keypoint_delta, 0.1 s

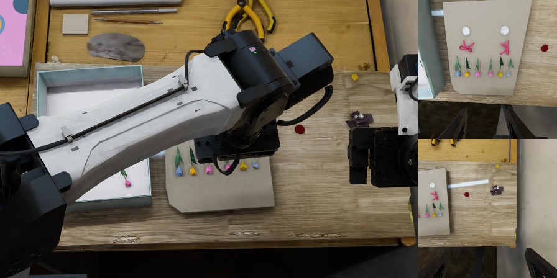R 269 665 224, -1 92 39, 100 0 4, 94. L 68 718 245, 0 100 6, 99 -1 12, 49. Camera 851, 5 94 33, 100 -6 0

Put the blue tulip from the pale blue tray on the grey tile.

R500500500495500500504500500 L425481483521493547465491548
